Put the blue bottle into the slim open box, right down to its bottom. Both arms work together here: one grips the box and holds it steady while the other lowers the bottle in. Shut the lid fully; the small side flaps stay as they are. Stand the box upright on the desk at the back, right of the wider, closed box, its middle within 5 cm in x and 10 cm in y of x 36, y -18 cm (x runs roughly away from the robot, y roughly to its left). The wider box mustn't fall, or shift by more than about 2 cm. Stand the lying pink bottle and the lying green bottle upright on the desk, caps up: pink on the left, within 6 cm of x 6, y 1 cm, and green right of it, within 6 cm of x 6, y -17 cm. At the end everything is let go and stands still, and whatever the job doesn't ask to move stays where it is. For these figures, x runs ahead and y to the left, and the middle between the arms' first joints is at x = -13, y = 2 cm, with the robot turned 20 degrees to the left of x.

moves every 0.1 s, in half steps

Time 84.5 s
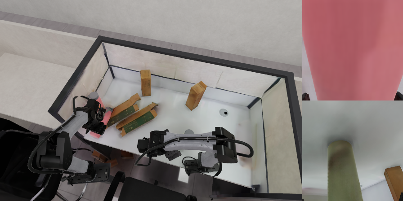C560 R531712308533589531457484589091 L420740336492600502594508467082

R459436506486532551500 L505510502
R459434506486530551500 L505510502
R459432506488530550500 L507510501
R459430506488530550500 L507510501
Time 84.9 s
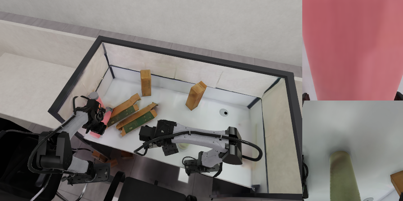C560 R526704310516596523475482595091 L420740336492600502594508467082

R459428506486530551500 L505510502
R460428508486530551500 L505510502
R460426508487530553500 L507510501
R460422508487530553500 L507510501
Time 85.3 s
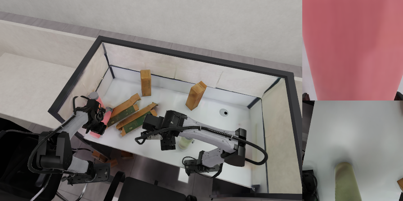C560 R522695312499599516494484598091 L420740336492600502594508467082

R460420508487530553500 L507510501
R457418511488530555500 L505510502
R457418511488530555500 L505510502
R459420510489528552500 L506508500
